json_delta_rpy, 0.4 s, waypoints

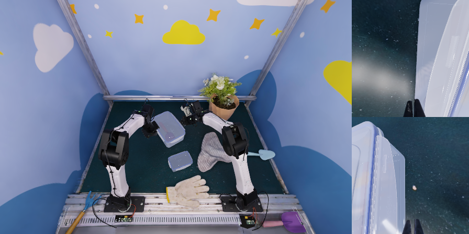R 498 -2 63, 33 58 -74, 48 -78 -40, 0. L 394 173 66, 16 -27 -95, 51 -80 31, 0. Camera -124 52 876, 64 -1 -77, 0 -100 1

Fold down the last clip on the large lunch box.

{"right": {"position": {"x": -21.7, "y": 28.7, "z": -1.7}, "rotation": {"roll": 2.0, "pitch": 1.3, "yaw": 2.9}}, "left": {"position": {"x": 12.9, "y": -14.0, "z": 6.2}, "rotation": {"roll": -2.9, "pitch": -3.1, "yaw": -1.1}}}
